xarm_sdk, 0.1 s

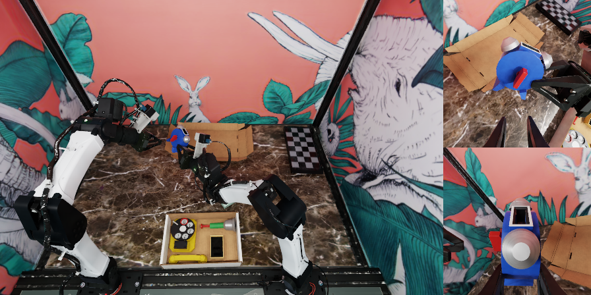R 424 81 210, 81 58 -1, 48 -67 -56, 32. L 408 167 264, 41 -61 -68, -71 -68 17, 25. Camera -126 -58 870, 64 -1 -77, -1 -100 0
right.set_servo_cartesian([423.6, 81.5, 210.4, -90.8, -55.8, -53.6])
right.set_gripper_position(284)
left.set_servo_cartesian([408.0, 166.7, 264.3, 165.8, -45.2, -36.4])
left.set_gripper_position(222)

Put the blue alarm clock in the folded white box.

right.set_servo_cartesian([437.1, 83.3, 205.2, -87.0, -52.6, -60.6])
right.set_gripper_position(89)
left.set_servo_cartesian([421.1, 163.1, 260.5, 181.3, -50.0, -58.0])
left.set_gripper_position(226)
